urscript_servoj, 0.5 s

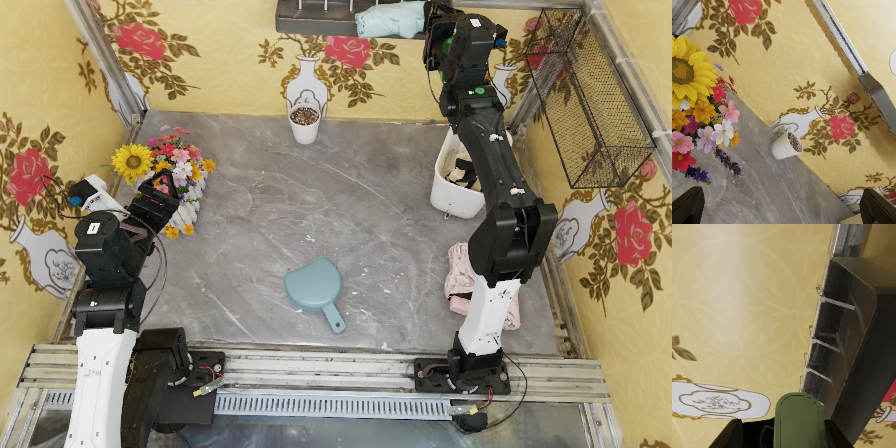R joints 11 111 116 -6 2 86, 583 -207 446, 99 13 0, 1 -7 -100, 46. L joints 5 27 36 -17 5 -49, 252 312 303, 99 0 -14, 11 -64 76, 91. Camera -191 -14 927, 52 -1 -85, 2 -100 3
servoj([0.1842, 1.9368, 2.0299, -0.1024, 0.0398, 1.4983]) # right
rq_move(126) # right
servoj([0.0940, 0.4721, 0.6242, -0.3021, 0.0936, -0.8586]) # left
rq_move(0) # left

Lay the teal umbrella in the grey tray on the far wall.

servoj([0.1752, 1.9151, 2.0426, -0.0070, 0.0374, 1.4963]) # right
rq_move(252) # right
